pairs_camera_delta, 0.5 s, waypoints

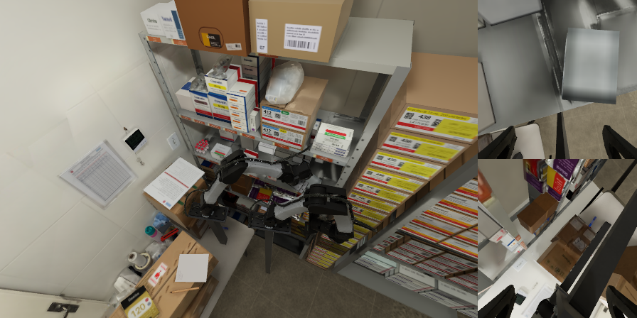R 314 302 1067, -51 -5 86, -7 100 1, 89. L 309 126 1119, 41 23 88, 73 49 -47, 88. Camera 1078, -11 -61 -78

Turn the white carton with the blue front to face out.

R: position x=-14 y=-6 z=-2 rotation rx=+0.3 ry=-2.7 rz=+0.8 grip=+1 | L: position x=+29 y=+17 z=-2 rotation rx=-2.7 ry=+0.5 rz=+5.9 grip=+1
